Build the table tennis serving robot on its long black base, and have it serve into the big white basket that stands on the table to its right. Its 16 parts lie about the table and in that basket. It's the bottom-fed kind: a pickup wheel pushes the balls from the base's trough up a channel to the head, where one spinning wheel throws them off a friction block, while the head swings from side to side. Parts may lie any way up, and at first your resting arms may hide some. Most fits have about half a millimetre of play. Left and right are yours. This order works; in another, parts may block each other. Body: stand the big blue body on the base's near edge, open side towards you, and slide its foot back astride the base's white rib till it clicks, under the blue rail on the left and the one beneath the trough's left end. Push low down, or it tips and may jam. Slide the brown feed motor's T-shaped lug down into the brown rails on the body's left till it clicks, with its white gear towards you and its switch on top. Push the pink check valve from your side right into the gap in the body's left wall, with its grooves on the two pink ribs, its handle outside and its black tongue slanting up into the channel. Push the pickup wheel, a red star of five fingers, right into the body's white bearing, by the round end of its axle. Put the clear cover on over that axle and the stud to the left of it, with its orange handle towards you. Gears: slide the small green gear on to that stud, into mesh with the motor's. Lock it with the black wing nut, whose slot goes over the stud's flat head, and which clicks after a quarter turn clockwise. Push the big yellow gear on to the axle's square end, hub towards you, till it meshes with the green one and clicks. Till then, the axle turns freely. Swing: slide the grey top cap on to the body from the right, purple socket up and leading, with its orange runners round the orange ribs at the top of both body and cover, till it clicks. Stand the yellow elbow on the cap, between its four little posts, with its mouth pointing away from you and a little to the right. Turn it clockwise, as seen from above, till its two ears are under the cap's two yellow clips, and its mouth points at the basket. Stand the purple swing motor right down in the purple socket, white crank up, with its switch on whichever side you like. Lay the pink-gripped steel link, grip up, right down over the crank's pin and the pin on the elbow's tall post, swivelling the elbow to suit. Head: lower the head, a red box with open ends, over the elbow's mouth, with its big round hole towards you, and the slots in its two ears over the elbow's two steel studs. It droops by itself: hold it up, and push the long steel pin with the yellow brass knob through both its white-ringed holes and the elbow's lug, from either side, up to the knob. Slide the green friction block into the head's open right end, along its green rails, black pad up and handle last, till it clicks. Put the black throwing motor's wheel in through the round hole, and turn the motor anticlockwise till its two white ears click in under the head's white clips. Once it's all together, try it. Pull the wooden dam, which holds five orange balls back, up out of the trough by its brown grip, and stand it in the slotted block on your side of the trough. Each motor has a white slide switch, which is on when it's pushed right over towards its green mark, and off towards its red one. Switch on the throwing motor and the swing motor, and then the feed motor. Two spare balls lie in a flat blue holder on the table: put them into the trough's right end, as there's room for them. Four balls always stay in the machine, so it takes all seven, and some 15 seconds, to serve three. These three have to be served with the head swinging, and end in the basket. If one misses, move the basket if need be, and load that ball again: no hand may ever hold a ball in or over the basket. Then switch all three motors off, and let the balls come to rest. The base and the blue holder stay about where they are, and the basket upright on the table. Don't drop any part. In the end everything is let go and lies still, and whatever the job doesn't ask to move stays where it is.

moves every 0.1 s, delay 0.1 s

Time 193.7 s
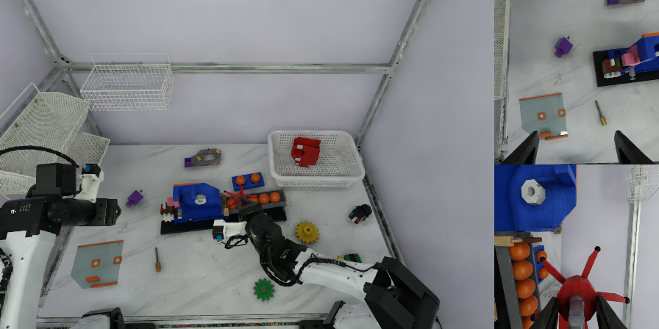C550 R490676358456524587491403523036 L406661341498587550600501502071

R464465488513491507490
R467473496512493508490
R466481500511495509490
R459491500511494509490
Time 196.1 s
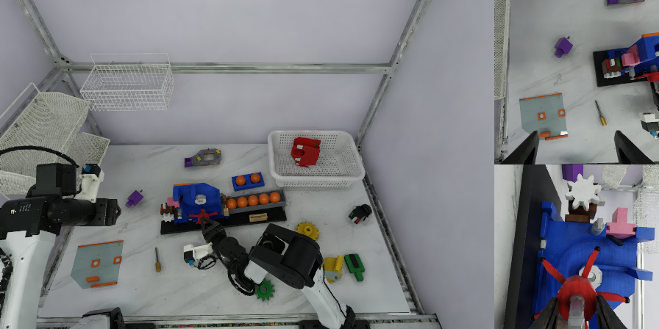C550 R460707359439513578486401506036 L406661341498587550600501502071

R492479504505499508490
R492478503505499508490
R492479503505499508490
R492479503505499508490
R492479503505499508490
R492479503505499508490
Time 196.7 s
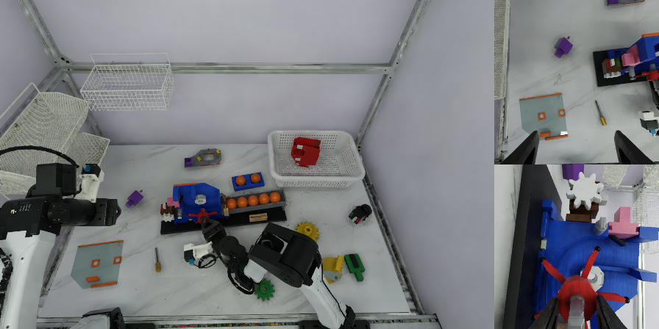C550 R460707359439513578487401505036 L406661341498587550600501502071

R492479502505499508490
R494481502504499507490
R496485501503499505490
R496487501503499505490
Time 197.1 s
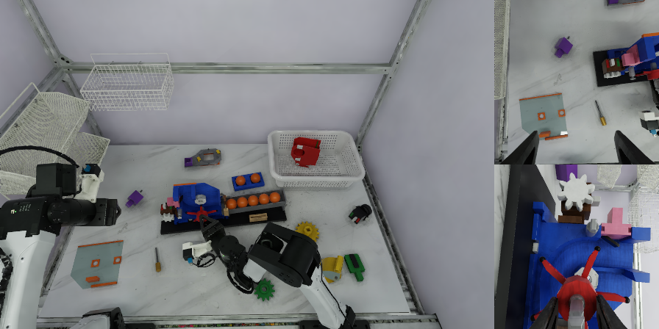C550 R459705360438510578489401504036 L406661341498587550600501502071

R496487501503499505490
R496487501503499505490
R496487501503499505490
R496487501503500505490
R496488501503500504490
R496488502503500504490
R497488502502500504490
R497488502502500505490
R497488502502500505490
R497488502502500505490
R496488501502500505490
R496488501502500505490
R496488501502500505490
R497488502502500505490
R497488502502500505490
R498489502502500504490
R497489501502500504490
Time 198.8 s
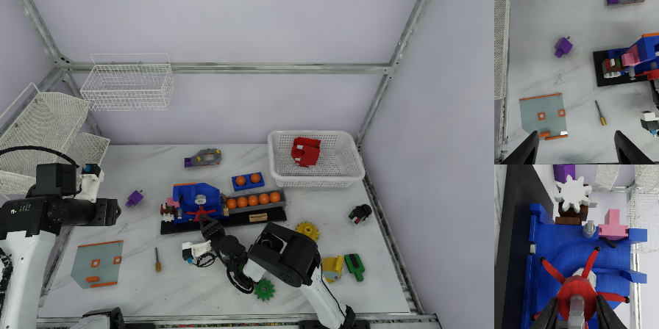C550 R459704360438509578490401503036 L406661341498587550600501502071

R497490501502500504490
R497490501502500504490
R498490502502500504490
R498490502502500504490
R498490501502500504490
R497490501502500504490
R497490501502500504490
R498491501502500504490
R498491501502500504490
R498491501502500503490
R498492501501500503490
R498492501501500503490
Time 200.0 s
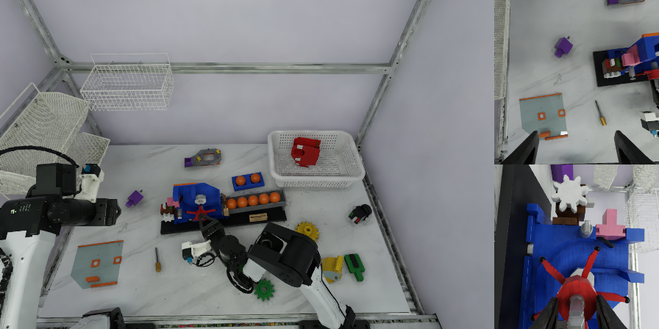C550 R459704360438508578491400502036 L406661341498587550600501502071

R498492501501500503490
R498492501501500503490
R498492501501500503490
R498492501501500503490
R498493501501500503490
R499495501
R500496500
R500497500
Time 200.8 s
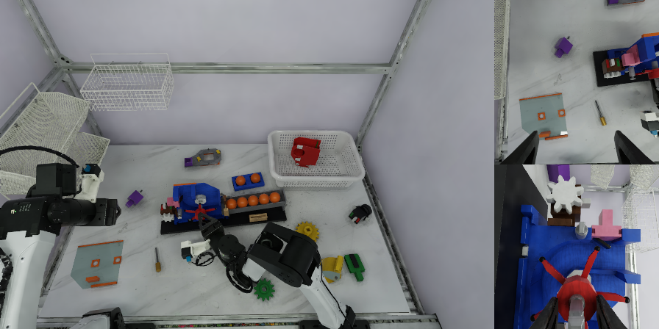C550 R458702360437506578492400502036 L406661341498587550600501502071

R500498500
R500498503
R500498506
R499498506
R500500508
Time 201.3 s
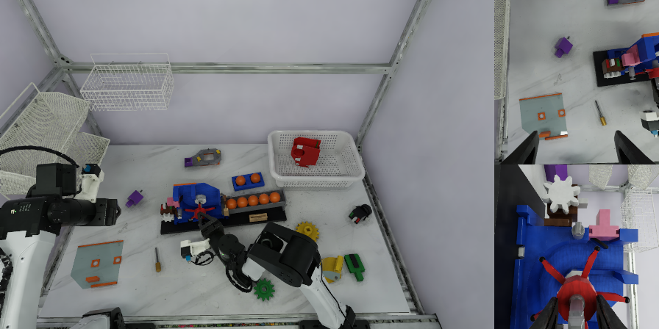C550 R458701361438505578493400501036 L406661341498587550600501502071

R499503508
R499505506
R499507503
R499508500
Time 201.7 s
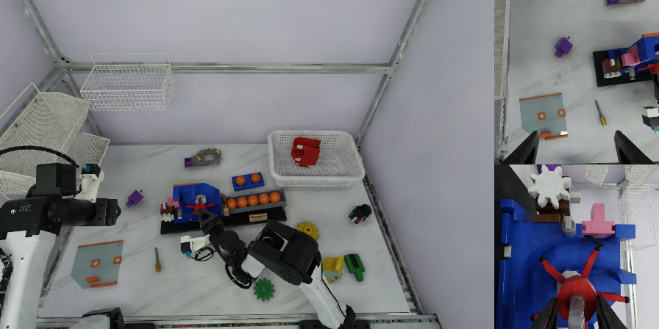C550 R458700364438503578495400500036 L406661341498587550600501502071

R499508500
R499508500
R500508500
R500508500
R500508500
R500508500
R500508500
R500507500
R500506500
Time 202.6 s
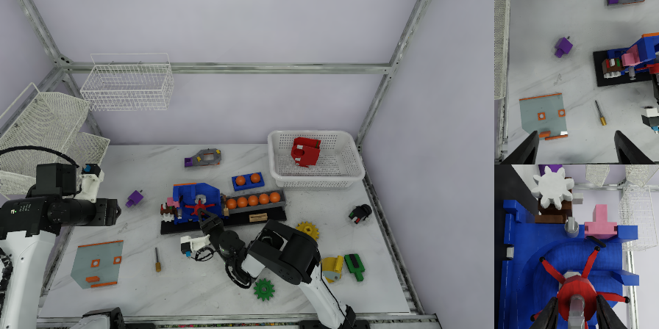C550 R458701363437504578494400500036 L406661341498587550600501502071

R500504500
R500503500
R500503500
R500503500
R500503500
R500503500
R500502500
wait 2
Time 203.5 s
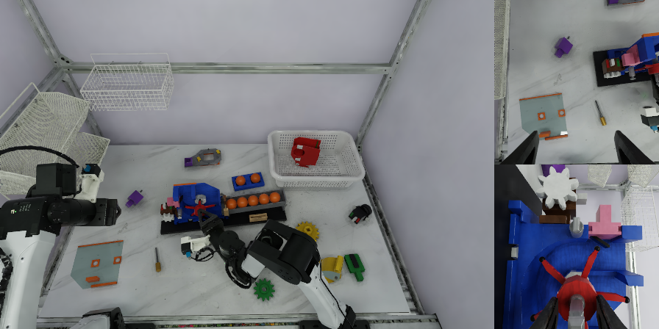C550 R458702363437505578494400501036 L406661341498587550600501502071

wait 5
R500499501
R500499503
R500499504
R500499504500500501490
R500500504
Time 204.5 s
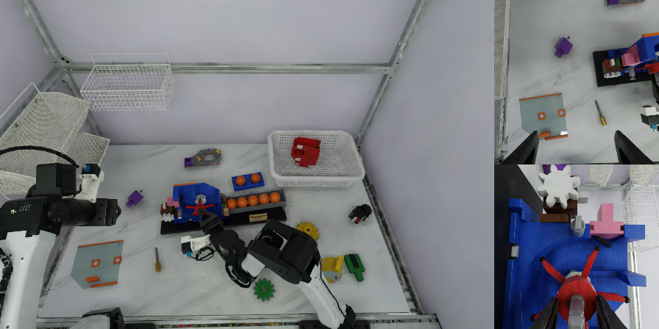C550 R458702364437505578494400502036 L406661341498587550600501502071

R499501503
R499501504499499501490
R499500504
R499500503
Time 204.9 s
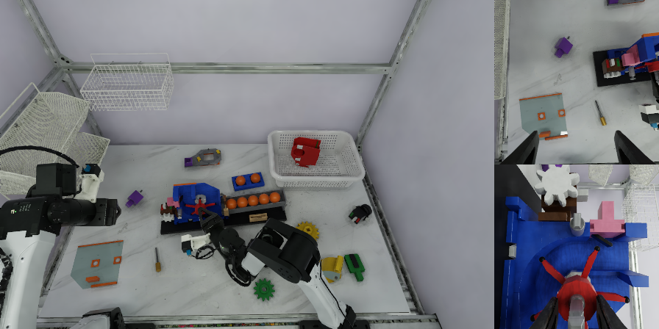C550 R458702365437505577494400502036 L406661341498587550600501502071

hold
hold
hold
R499500504
R498500507
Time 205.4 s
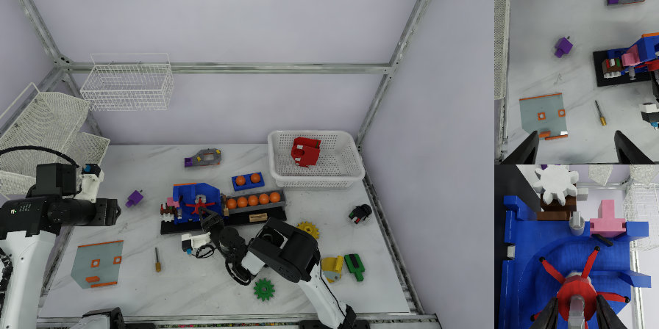C550 R458702366437506577494400503036 L406661341498587550600501502071

R498499509
R498500508
R498500507
R498499507
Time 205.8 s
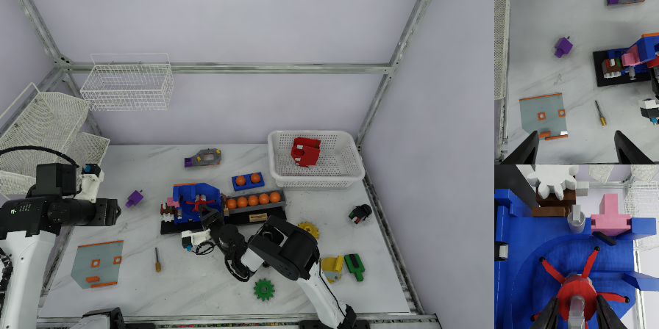C550 R457702369437505577495400503036 L406661341498587550600501502071

R498499506
R499499503
R499499502
R499499502
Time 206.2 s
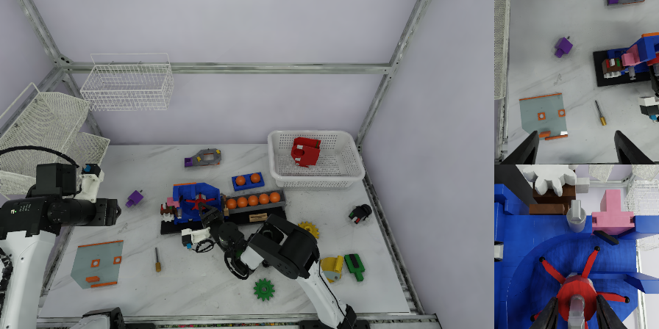C550 R457702370437505577495400503036 L406661341498587550600501502071

R499500502
R499500502
R499500502
R499499502
R499499502
R499500501
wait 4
R499500501501500499523
R499500501501500499523
R499500501501500499521
R501502499
R502504498
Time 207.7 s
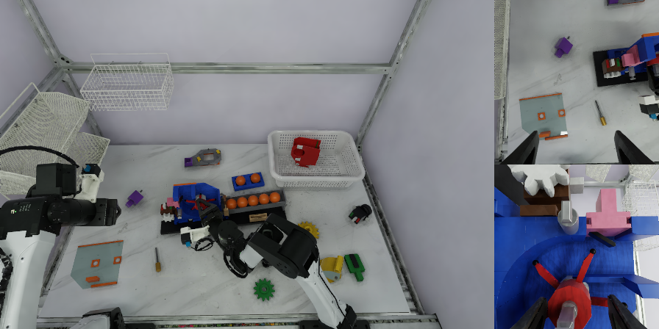C550 R456701371437504577496400502058 L406661341498587550600501502071

R502504498
R502504498
R502504498
R502504498
R502504498
R502504498
R503504498
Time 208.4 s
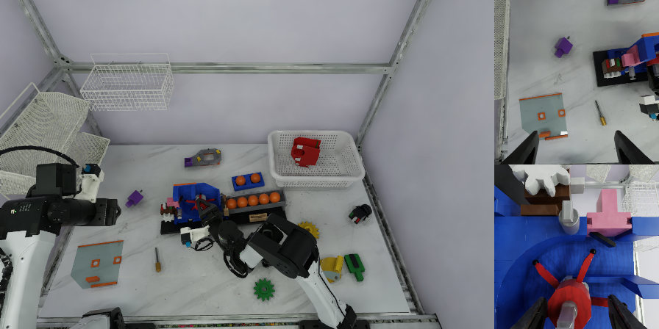C550 R456701371437504577495400501058 L406661341498587550600501502071

R503503499
R502501500
hold
R505498493500501501500
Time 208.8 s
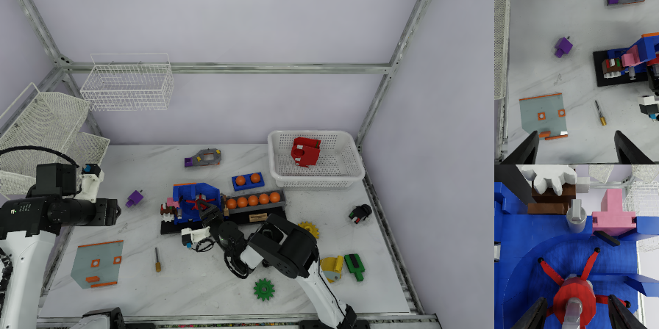C550 R457702371437505577494400502058 L406661341498587550600501502071

R509496487
R508494488
R506483488503501505500
R505484487502500505500
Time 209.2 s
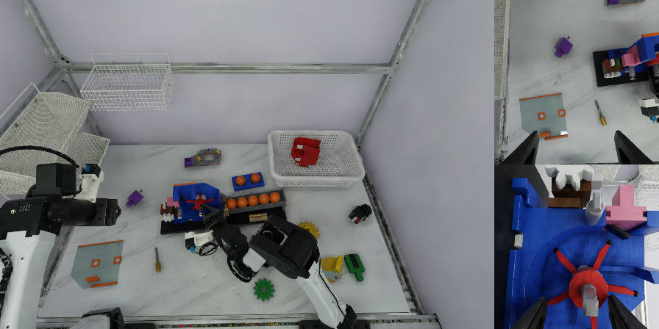C550 R460705368437509578491400504058 L406661341498587550600501502071

R506481487503500505500
R503475492504500507500
R502472494505500508500
R502473494504500507500
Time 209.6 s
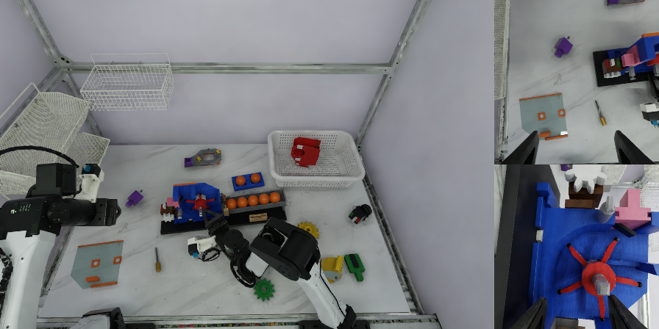C550 R462707365437510577489401505058 L406661341498587550600501502071

R504477492503500506500
R503477492503500506500
R503478492504500506500
R501478494504500506500
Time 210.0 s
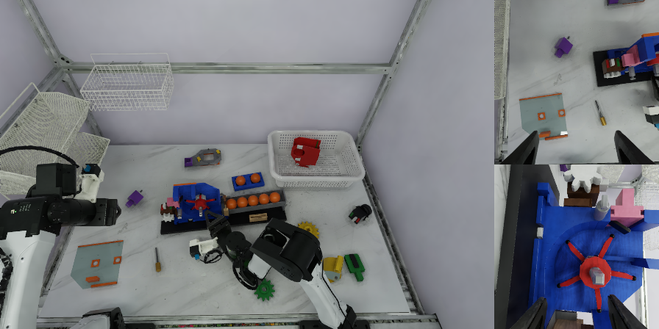C550 R464707363437511577489401505058 L406661341498587550600501502071

R500478496504500506500
R498476498504500507500
R498476499504500507500
R498477499504500506500
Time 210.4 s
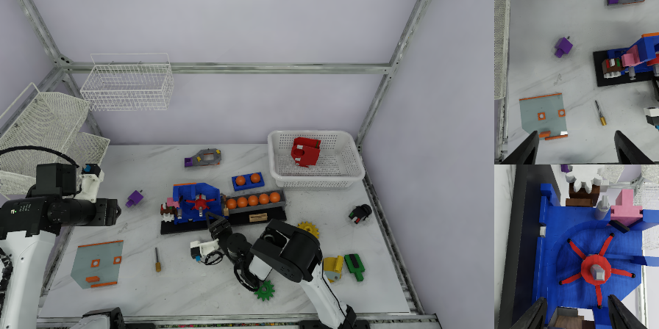C550 R464707362437511577489401505058 L406661341498587550600501502071

R498477499503500506500
R498478499503500506500
R498478499503500506500
R498479499503500506500
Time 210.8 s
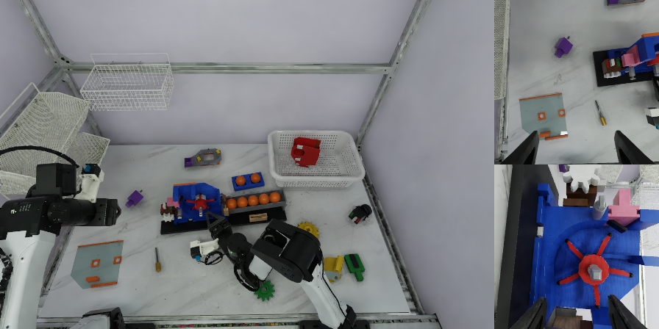C550 R464707362437510577490401505058 L406661341498587550600501502071

R498480499503500506500
R498480499503500505500
R498480499503500506500
R498480499503500506500
R498480499503500505500
R498480499503500505500
R498480499503500505500
R498480499503500506500
R498480499503500506500
R498481499503500505500
R498484499502500504500
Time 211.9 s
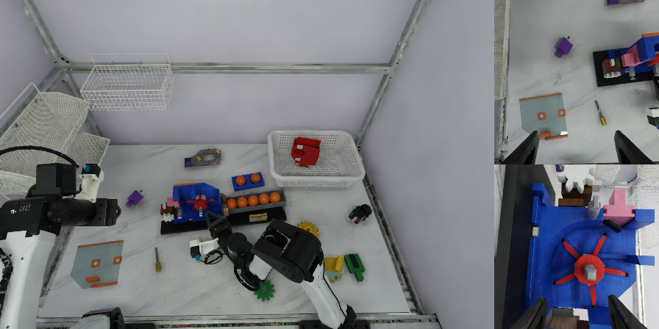C550 R464705362437509577491401504058 L406661341498587550600501502071

R498485498502500504500
R498486498502500504500
R498488498502500504500
R499488499502500504500
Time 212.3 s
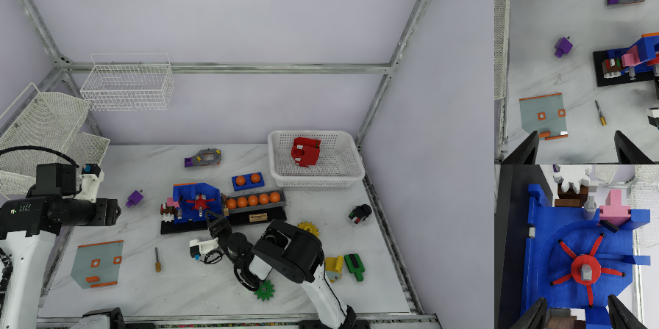C550 R464704362437508577491400503058 L406661341498587550600501502071

R499488499502500504500
R499488499502500504500
R499488499502500504500
R499489499502500503500
R499490499501500503500
R499491499
R499493500
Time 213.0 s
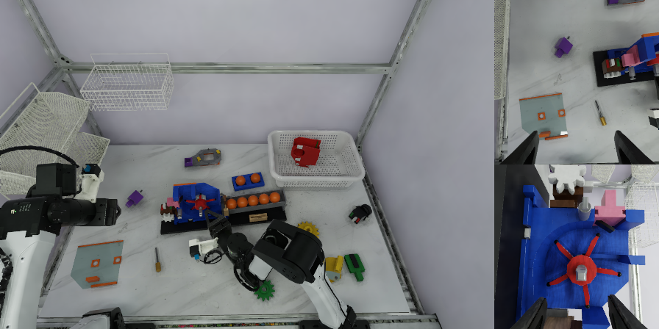C550 R464703362437506578493400502058 L406661341498587550600501502071

R500495500
R500496500
R500496499
R500496499
R499496499
R499496500
R499496500
R499495500
R499495500
R499496500
R510487494499501502500 L498500497498503503495
R521478489497502502500 L495501493496506506495
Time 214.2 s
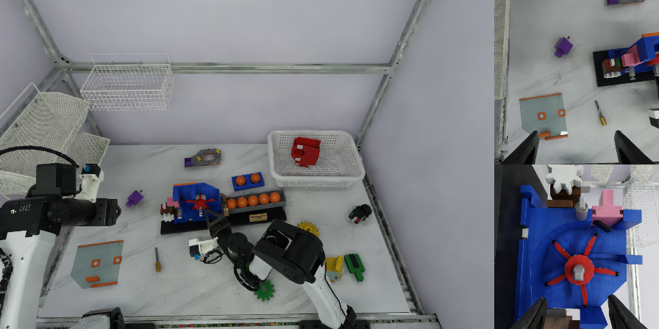C550 R464702362437507578493400502058 L406661341498587550600501501070

R530470485495503503500 L493501489495510509500
R521477491495502503500 L493500491496508508500
R523488502491504502500 L492504493495509509495
R528500513486506500500 L491509494494510510495
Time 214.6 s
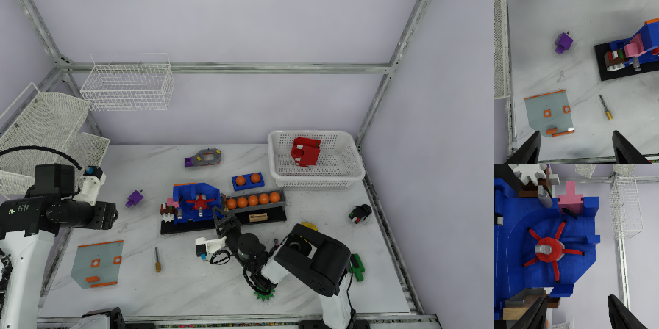C550 R472689357438503579499400503058 L405662339497588547599507493065

R537502517483508499500 L489514495493511512500
R529501515486506500500 L491514495494509510500
R528505512484506501500 L491518494493510510494
R530513511481506501500 L490519495492511510494
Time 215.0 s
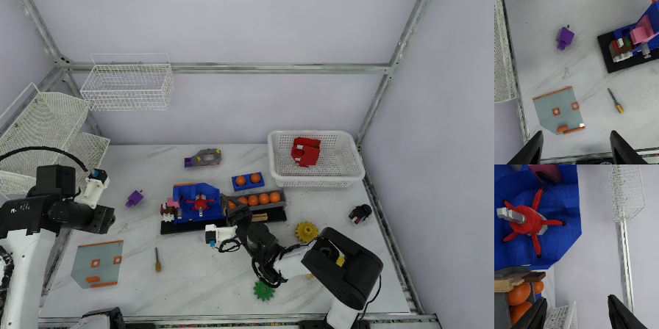C550 R483684364446508584503401512058 L403665338493590543597515483061

R535511512479506501500 L489520495492512511500
R539506517479508503500 L488522495491514512494
R538508518477509504500 L487524495491516513494
R527511515479507504500 L488520496492514511500
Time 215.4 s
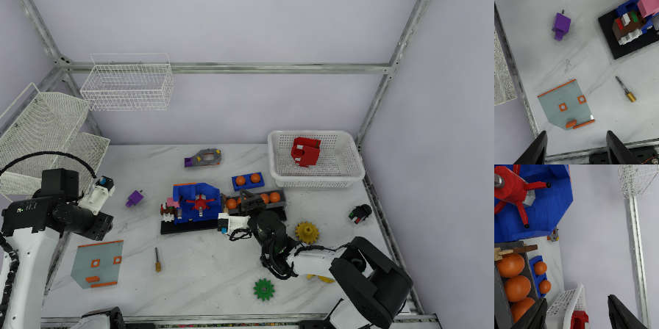C550 R495681369454519587509404526058 L400672335490593536593522469053

R526507516479508506500 L488520495492516512495
R528503517479509507500 L488521495491517512495
R524501514481507507500 L489519495492514510500
R529497512482509508500 L489520493491515510494
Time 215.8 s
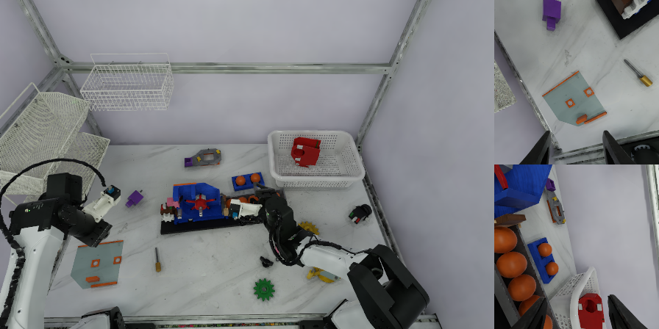C550 R505680376462530588518410539058 L397678333486594531585527454048

R531498509480510509500 L488521492490516510494
R526500506482508508500 L490519492491514509500
R530496504482510509500 L489520491490516509495
R533497500481511510500 L489521490489517509495
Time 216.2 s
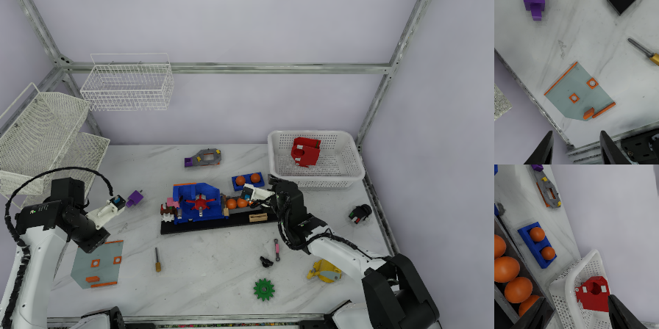C550 R514677379469538587528416546058 L395683331483595526576529442042

R528498498484509509500 L490519491490514508500
R531495495484511510500 L491520489489516508494
R533495491483511511500 L490520488488517508494
R527495492484509510500 L491518488489515507500
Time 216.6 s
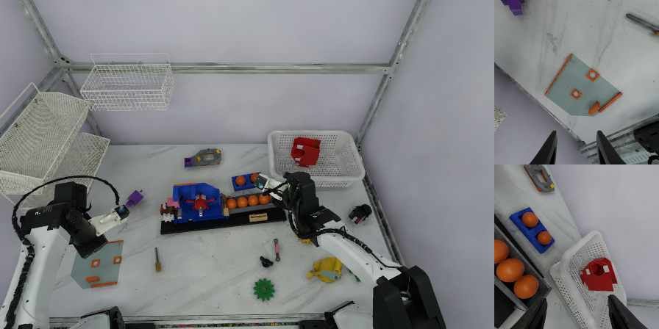C550 R524674380475546585540425552058 L392688329480596521565529429035

R530492489485511511500 L491519487488516507500
R531493484483512512500 L491520486487517507500
R525496484485510511500 L493519486488514506500
R528493480485512512500 L493519484487515505500
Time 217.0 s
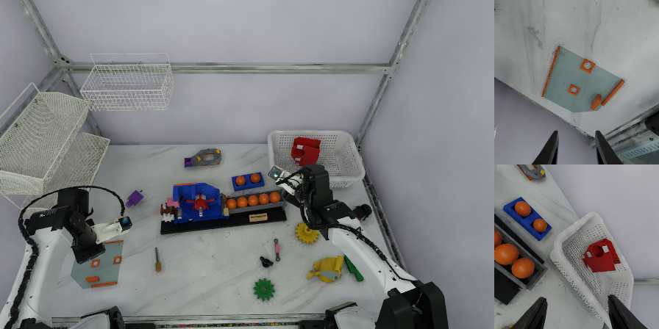C550 R536669379482553583555436553058 L390694325477596514550524417034

R529494476484513512500 L492520483487517505500
R524495478485511511500 L493518484488515504500
R525493474485512512500 L493520482487516504500
R525494470484513513500 L493520482486517504500
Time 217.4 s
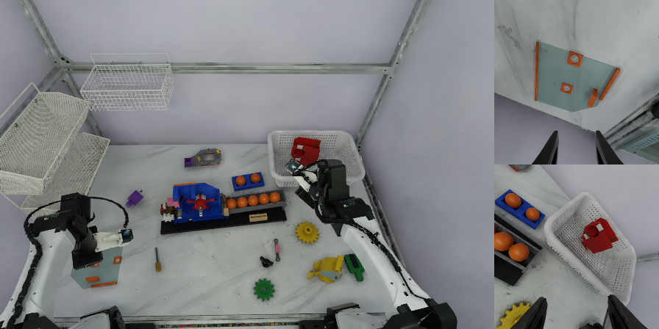C550 R545665374488559579568446551058 L388698321475596509536518409034

R520497472486511512500 L493518483487515504500
R520496470486512512500 L492526483487514503500
R517498467486512512500 L489535483488514503500
R517497468486512512500 L489539482488512503500
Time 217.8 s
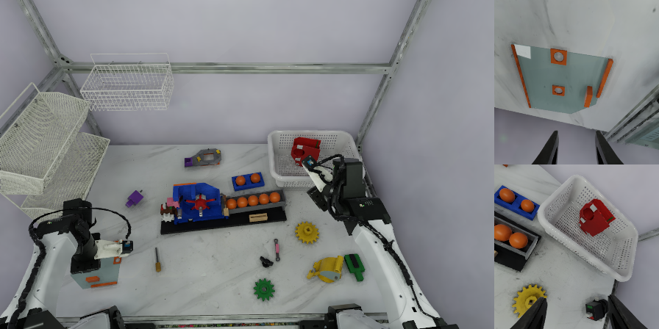C550 R553662369491565576577456546058 L386704318474596504525511404034

R519497466486515514500 L492526488491510502500
R520498464485517516500 L495511495495507502500
R520501463484518517500 L497504497497504501500
R518503464483519518500 L499504494496502501500
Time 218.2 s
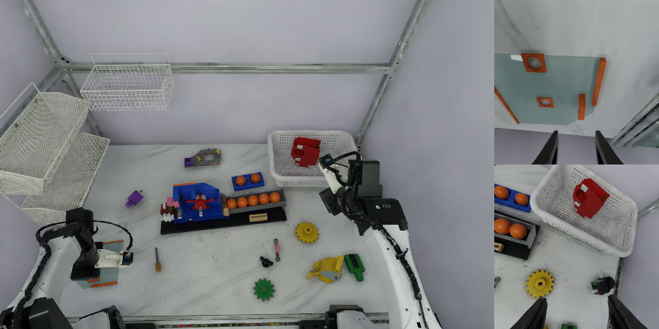C550 R562658360497571570589471534058 L384711316472596502516507401034

R509505472486513515500 L500504491495501500500
R505506474487512514500 L501504490495500500500
R504507475488512514500 L501504490495500500500
R505504476488512513500 L501504489495500500500
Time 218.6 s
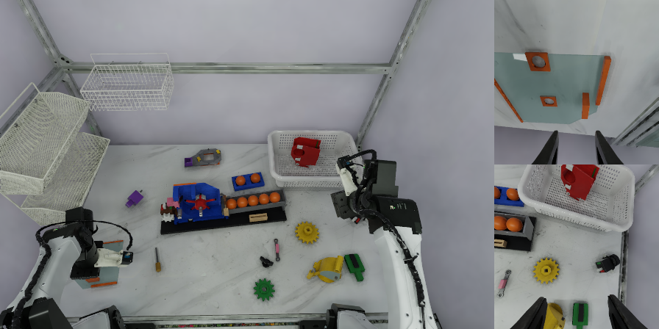C550 R567659354498576564596483522058 L383711317472596503515507401034

R503503481491509511500 L501504489495500500500
R500502483491508510500 L501504489495500499500
R499504484491507510500 L501504489495500499500
R500503484492507509500 L501504490495500499500
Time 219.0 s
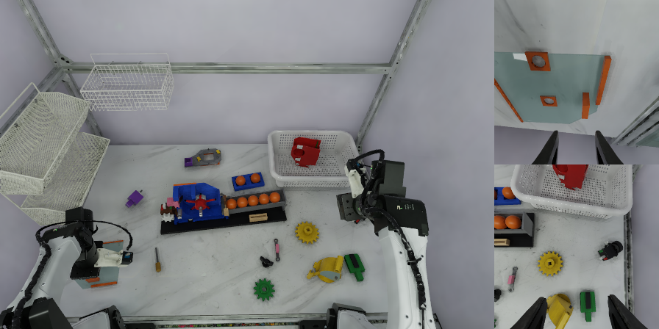C550 R569658350499579561599491513058 L383711317472596503515507401034

R501503485492507509500 L502504490495500499500
R500504485492507509500 L502504490495500499500
R500502485492507509500 L502504490495500499500
R498503487493505508500 L502504490495500499500
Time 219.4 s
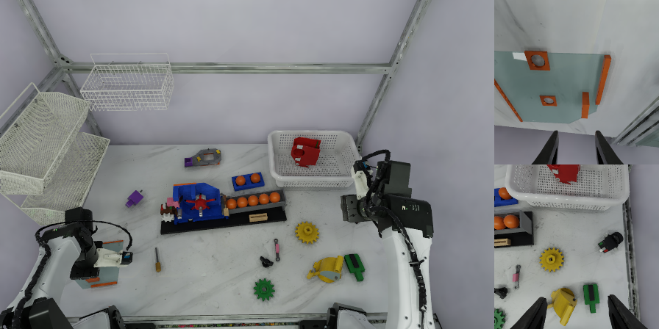C550 R571658348500581559600495506058 L383711317472596502515507401034

R497504490494503507500 L502504490495500499500
R495504492494501506500 L502504490495500499500
R495504493495501505500 L502504491495500500500
R495504494495501505500 L501503493496500500500
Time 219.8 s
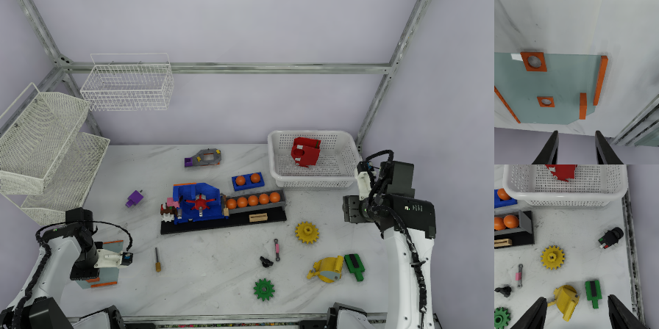C550 R572658347500581558600497504058 L383711316472596501515505401034

R496503494495500505500 L501501496
R496503494495500504500 L501500498
R496503494495500504500
R496503494495500504500
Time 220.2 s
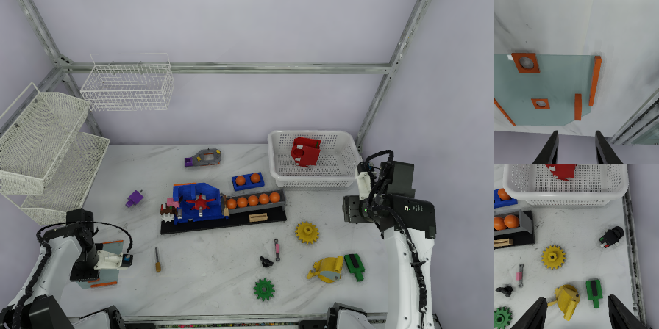C550 R572658347500582558600498504058 L383712314472596498515503401034

R496503494495500504500
R496503495495500504500
R496503495495500504500
R496503495495500504500
R496503495495500504500
R496503495495500504500
R496503495496500504500
R497503496497500503500
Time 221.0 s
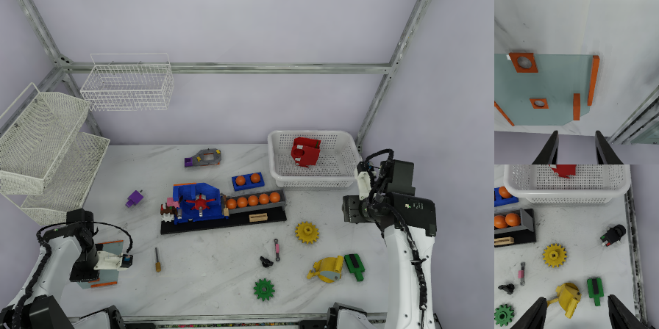C550 R571658346498583556600500504058 L383712314472596498515502401034

R498502497
R499501498
hold
hold
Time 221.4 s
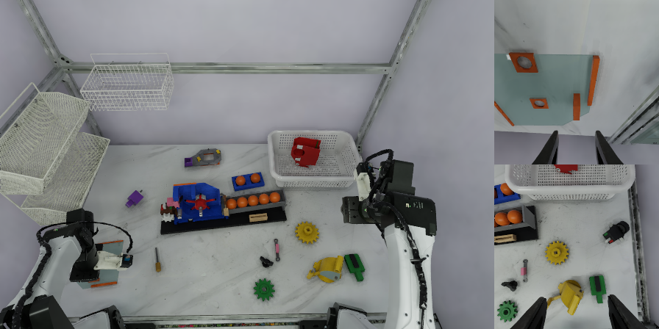C550 R571659346497584554600501504058 L383712314472596498516502401033

hold
L498508500
L496514500
L495518499
L494516502502501500500
L493512504503502501500
L494510505503502501500
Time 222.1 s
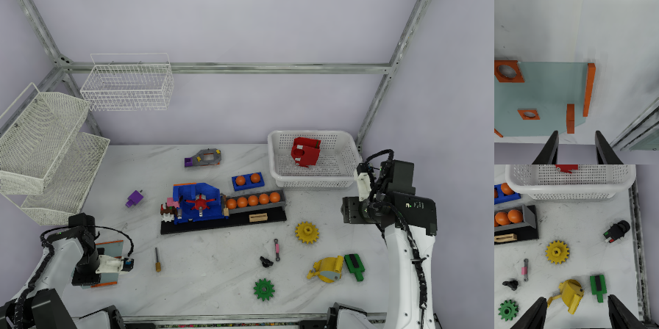C550 R571659345496584554600502504058 L383717312473596496517501401033

L495508505502502500500
L495508504
L496509504
L497510503
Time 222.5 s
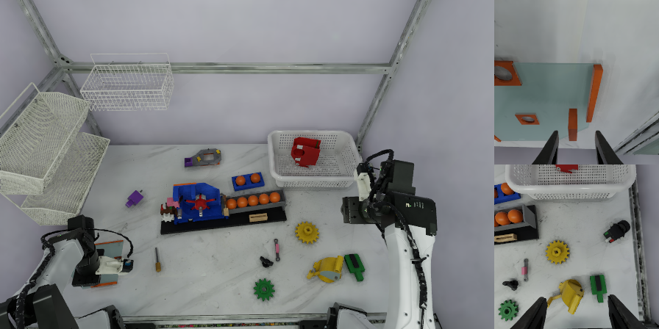C550 R571659345496584554600502504058 L382720313472596497516501401033

L498507503
L498504503
L498502503
L498502502
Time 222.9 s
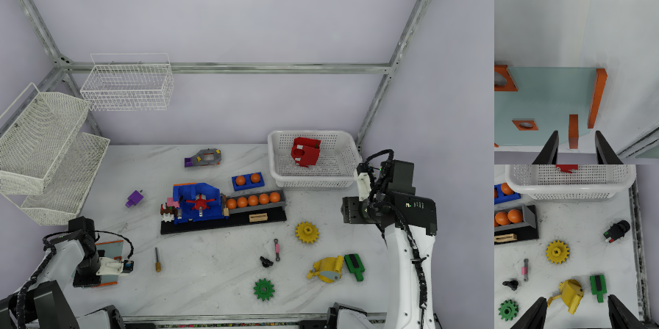C550 R571659345496584554600502504058 L381721313472596497516501401033

L499502501
L499502501
L500502501
L500502501
L500502501
L500501501
L500501502
L500501502
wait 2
L500501501501501500467
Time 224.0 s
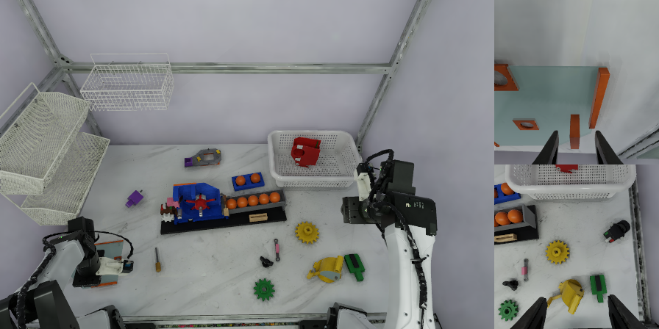C550 R571659345496584554600502504058 L381721313472596497515502401033

L500501501501501500467
L500501501501501500487
L500501500501501499493
L500501500501501499493
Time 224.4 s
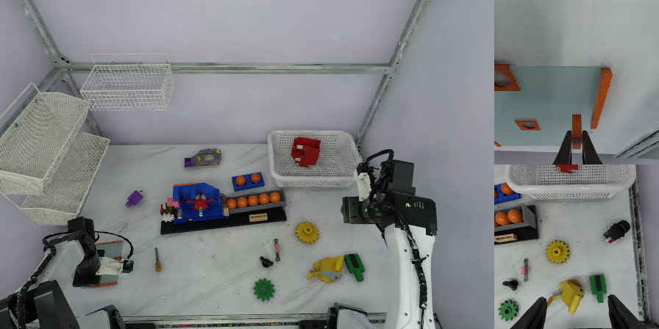C550 R571659345496584554600502504058 L381721314472596498515502401009

L500501501501501500493
hold
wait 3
L503487503502502499493
L505473505503503499493
